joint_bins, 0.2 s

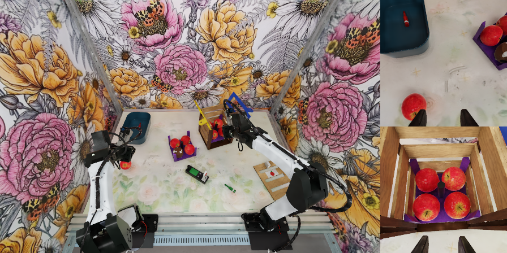R joints 23 89 72 -25 7 6, 417 -143 199, 72 18 -67, 25 -97 1, 32. L joints 22 61 58 -51 23 29, 278 346 203, 64 -18 -75, -26 -97 1, 36. Camera -138 63 879, 64 -1 -77, 0 -100 1

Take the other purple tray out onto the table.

123 146 138 132 123 125 89 128 128 128 128 128 128 101
